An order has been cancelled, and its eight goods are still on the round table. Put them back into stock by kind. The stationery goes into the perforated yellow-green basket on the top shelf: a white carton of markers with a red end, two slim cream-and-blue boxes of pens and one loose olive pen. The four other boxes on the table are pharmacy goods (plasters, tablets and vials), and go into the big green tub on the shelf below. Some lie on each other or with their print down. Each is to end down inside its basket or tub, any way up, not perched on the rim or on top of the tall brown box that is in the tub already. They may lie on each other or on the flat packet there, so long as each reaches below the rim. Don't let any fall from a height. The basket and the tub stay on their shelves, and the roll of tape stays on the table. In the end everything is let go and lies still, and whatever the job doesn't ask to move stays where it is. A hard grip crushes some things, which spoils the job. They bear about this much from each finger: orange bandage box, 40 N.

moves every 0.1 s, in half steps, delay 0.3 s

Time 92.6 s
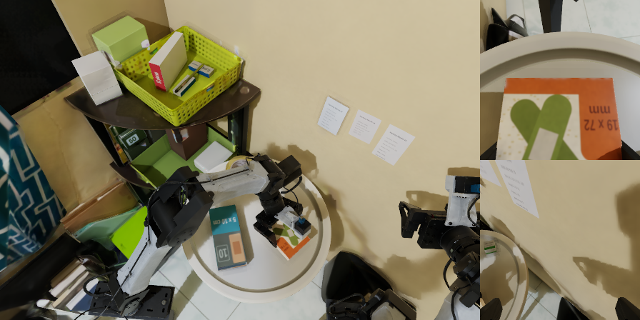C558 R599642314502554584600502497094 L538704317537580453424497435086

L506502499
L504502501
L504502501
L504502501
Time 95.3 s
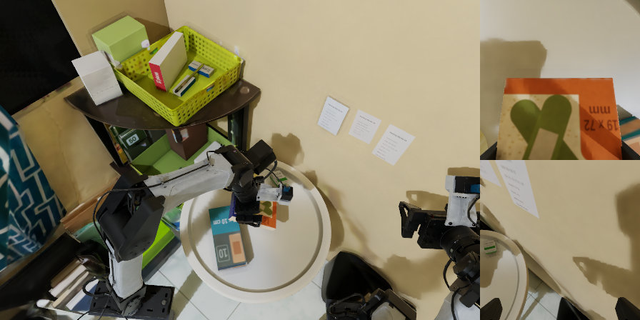C558 R599642314502554584600502497094 L516696334531595492495493400086

L417468560531418516500
L419468564533418512500
L412472561537418508500
L406476559541420506500
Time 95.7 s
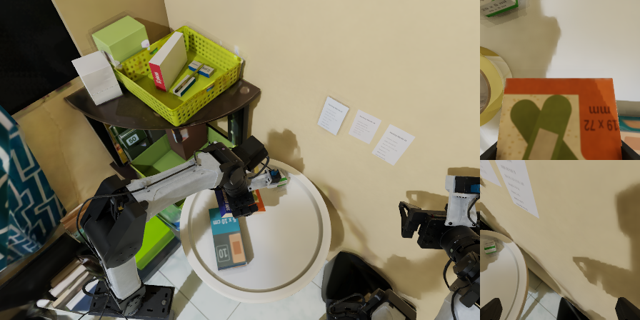C558 R599642314502554584600502497094 L505693341520598509532503405086

L399484554542422504500
L403482560544424501500
L412484564546426499500
L415486566547428498500
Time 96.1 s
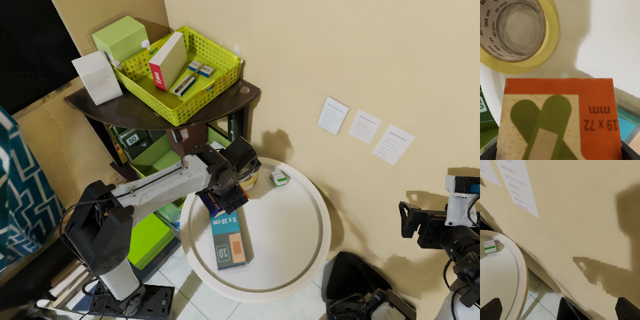C558 R599642314502554584600502497094 L492693346507597523562514423086

L416492572550426497500
L412498574551424498500
L410500577554422498500
L407498578557422498500
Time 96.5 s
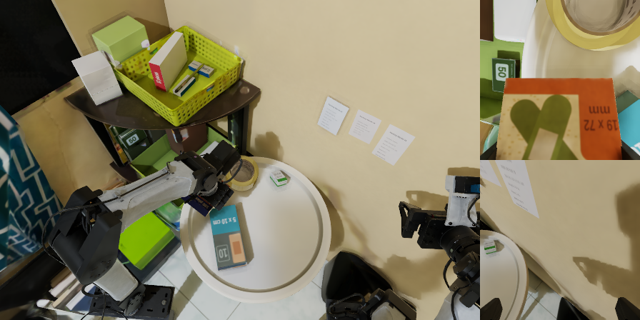C558 R599642314502554584600502497094 L478695351495594535583523449086

L407500578557424498500
L408502576554426498500
L413500580551430498500
L416494579550432497500
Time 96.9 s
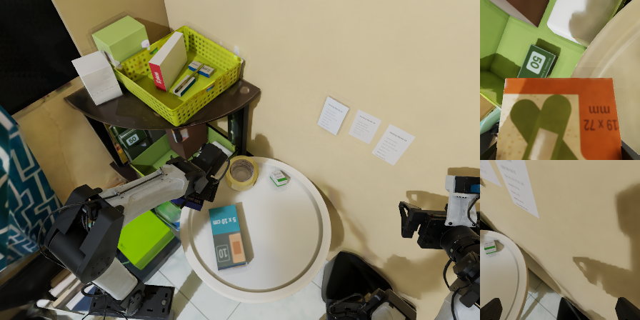C558 R599642314502554584600502497094 L464699358481587545595528484086

L425490576547438498500
L432490571545442496500
L445492566541448496500
L455490566541450496500
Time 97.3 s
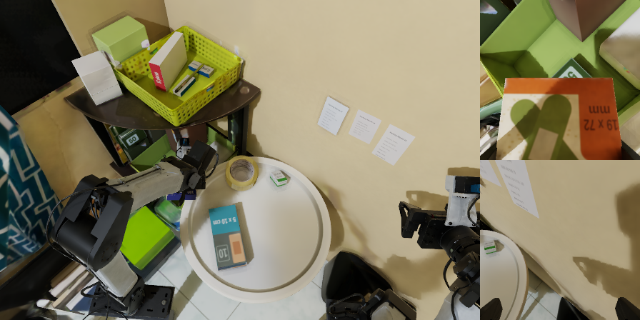C558 R599642314502554584600502497094 L452704366468581549595526518086

L466494565538452493500
L473500560534450491500
L479514554530448487500
L484524551528444483500
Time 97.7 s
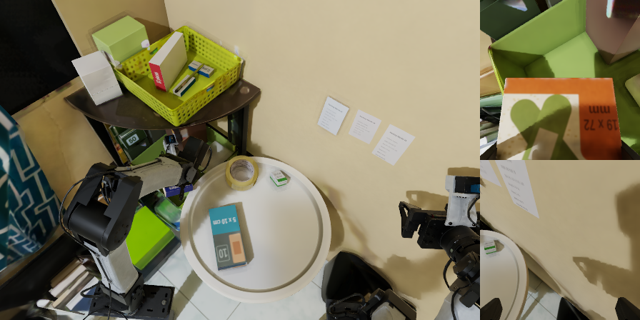C558 R599642314502554584600502497094 L445709373460578548589520542086

L490538543523444482500
L496552532516446482500
L498548526514460488500
L496542525512472494500
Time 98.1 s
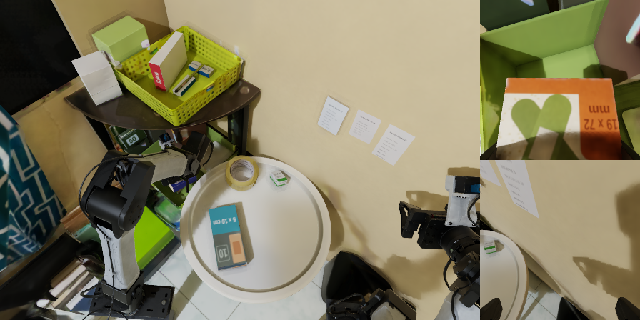C558 R599642314502554584600502497094 L444715380457579544579508561086

L491530516512482501500
L488524513512488504500
L484514511512490507500
L484508511511492508500
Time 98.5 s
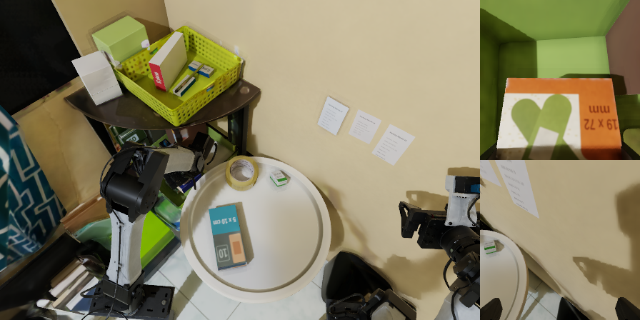C558 R599642314502554584600502497094 L446726382457582537568503573086

L482502507508492509500
L482496507508494509500
L482494507508494509500
L482494507508494509500
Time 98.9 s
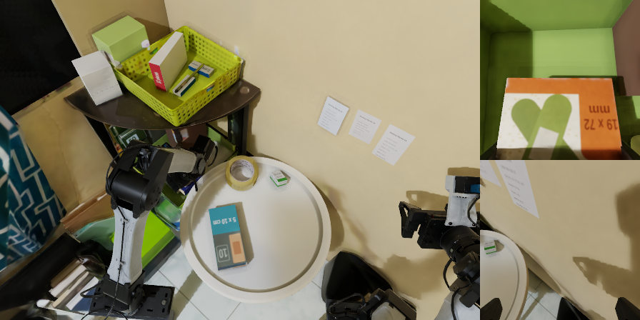C558 R599642314502554584600502497094 L446730382457583536566501575086

L482494507508494509500
L482494507508494509500
L484494505508494509500
L485494504506496509500
L487494500504496508500
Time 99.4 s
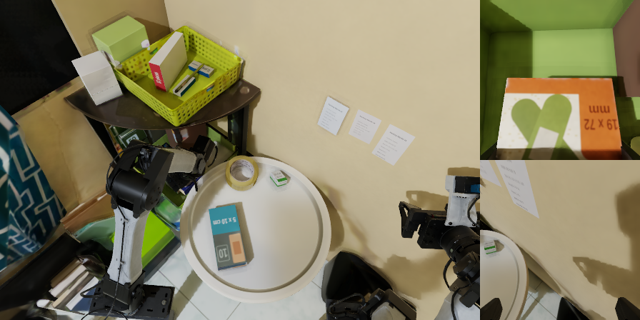C558 R599642314502554584600502497094 L446730382457583537566501575086

L491496498
L494498498
hold
hold
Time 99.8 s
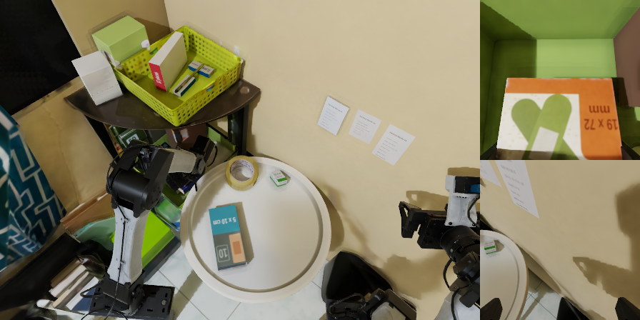C558 R599642314502554584600502497094 L445730383454580538564501577086

hold
hold
L501502498498502499514
L501502498498502499509
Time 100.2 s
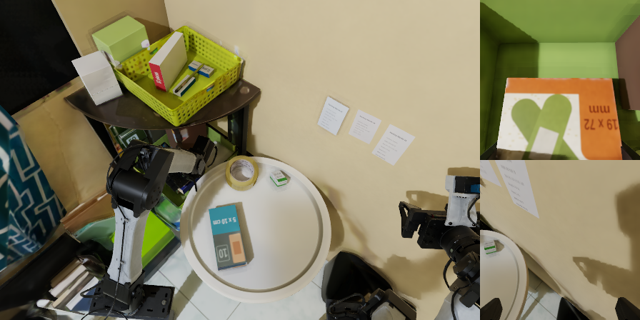C558 R599642314502554584600502497094 L444729383453579538564501577086

L501500498498502499506
hold
hold
hold
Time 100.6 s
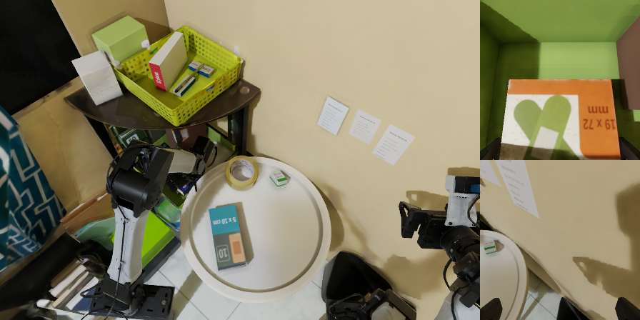C558 R599642314502554584600502497094 L444729383452579538564501577094

L506486502501502498500
L509472504504500498500
L510468503
L512462501
L512454497502500497500
L510448493501500498500
L518434486506498499500
L527424480508498499500
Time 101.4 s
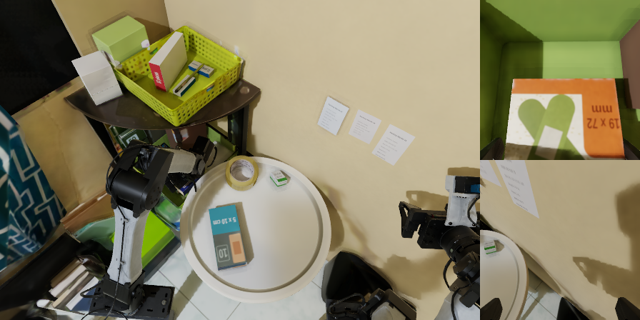C558 R599642314502554584600502497094 L443729382452580537564502577094

L549408472513500500500
L564398465516500499500
L578398456517504500495
L586400452517504500495
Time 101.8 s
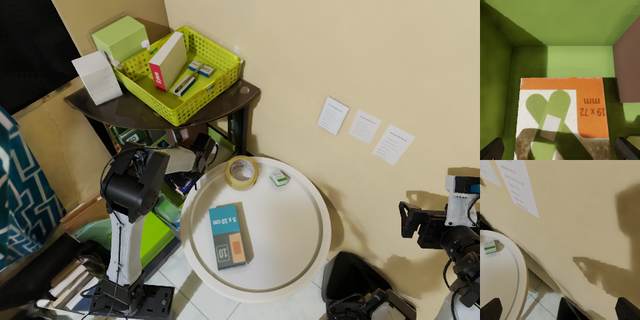C558 R599642314502554584600502497094 L446722380452579538564501577094

L592412454513506502492
L596422459510506503492
L598426466510508503492
L598430466509508502492
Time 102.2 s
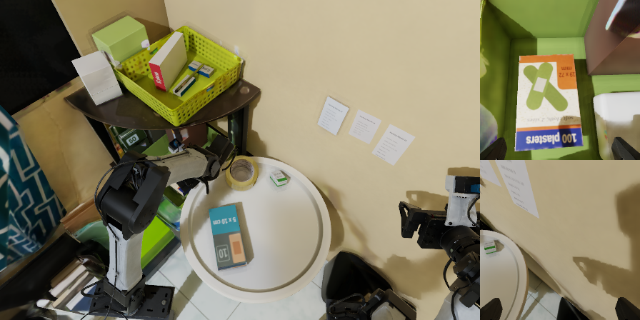C558 R599642314502554584600502497094 L459710374455577546568496573089

L607442470505510504492
L615456474502512507492
L621474476500514510492
L622484474499516512492
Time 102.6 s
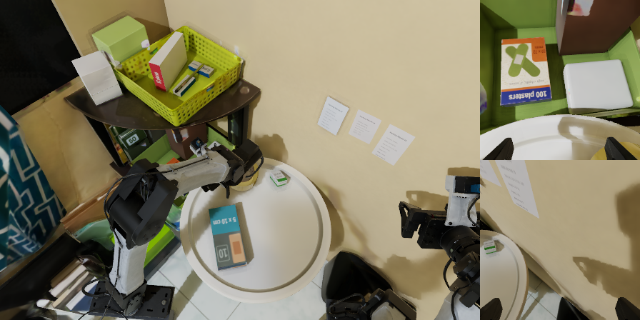C558 R599642314502554584600502497094 L475700370459575553573492568078

L621490476498516509492
L620492477498516509492
L612498477498516509494
L608506476500516510500
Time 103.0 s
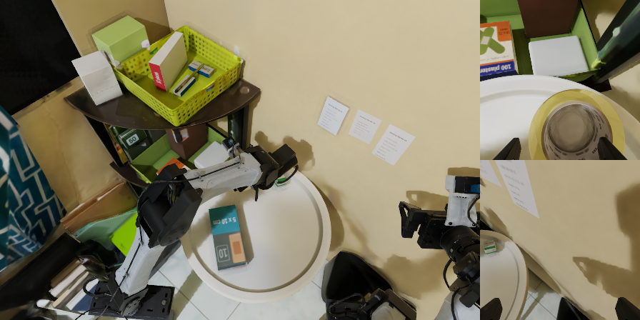C558 R599642314502554584600502497094 L501695368466574559580490559065

L592510477501516508500
L584512478502514507500
L562510484502512504500
L548506489504508501500
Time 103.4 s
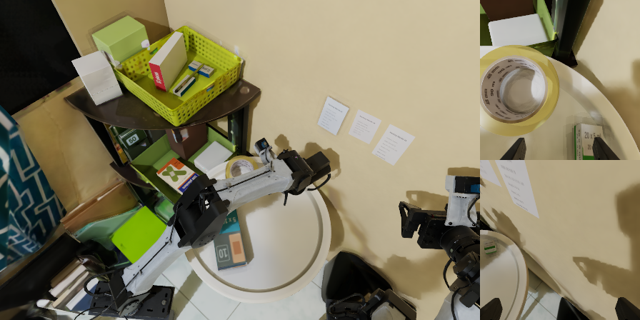C558 R599642314502554584600502497094 L523696367473573562585489551058

L520502487501506506500
L507498490501504506500
L499496492501502508500
L499496492502502507500
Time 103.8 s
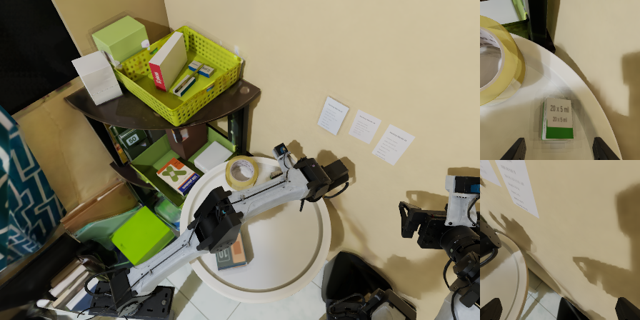C558 R599642314502554584600502497094 L535698366478573565588485546058

L499498492501502506500
L498500493501502506500
L499500492501502506500
L498500493
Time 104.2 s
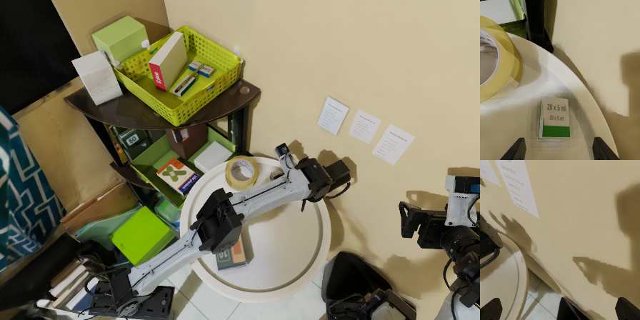C558 R599642314502554584600502497094 L536698366478572565588486545058

L499502494
hold
hold
hold
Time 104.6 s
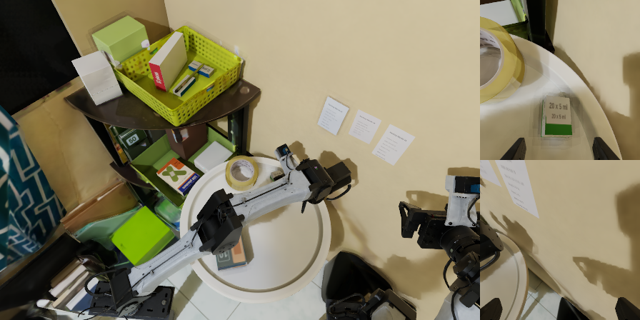C558 R599642314502554584600502497094 L535698365477572566589487545058

hold
hold
hold
hold
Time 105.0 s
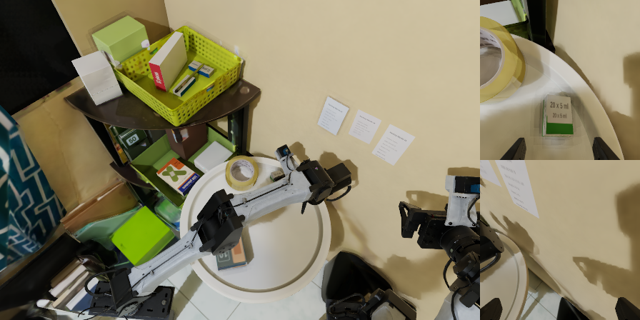C558 R599642314502554584600502497094 L535698365477571566589488545058

hold
L501524508499502502500
L501550516496504502500
L504572525
L509576534
L510564537502502491500
L506560535500500493500
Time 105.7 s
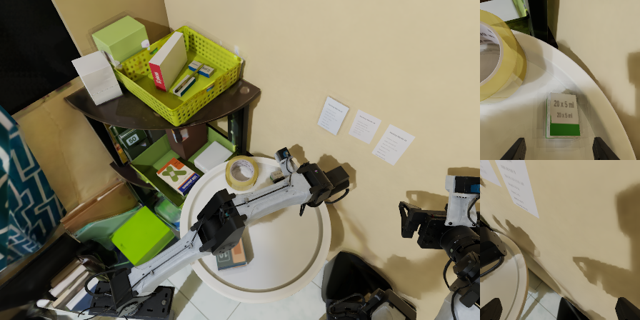C558 R599642314502554584600502497094 L534703364475572565590492543058

L506548525
L508534519500500493500
L506522512499500494494
L506516509498500496494
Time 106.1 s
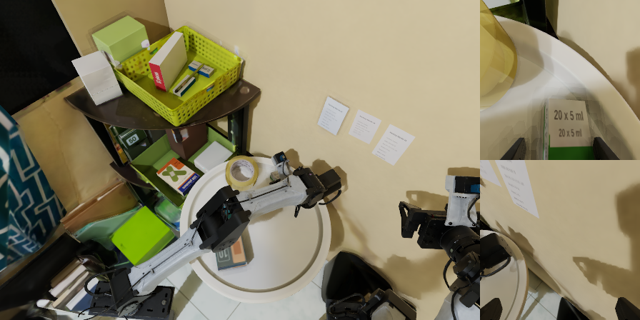C558 R599642314502554584600502497094 L533713368474572565590493543058

L506508509499500494489
L506508509499500494489
L504508508499498494489
L504506508498498496489
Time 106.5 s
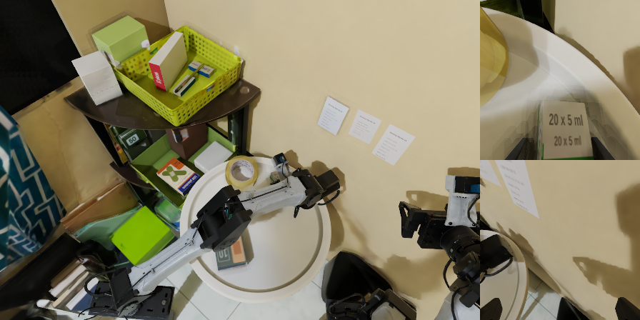C558 R599642314502554584600502497094 L534715369475571565590493542050

L501492506498498496489
L499476502497498498489
L493452492497500498494
L491430486500500497494
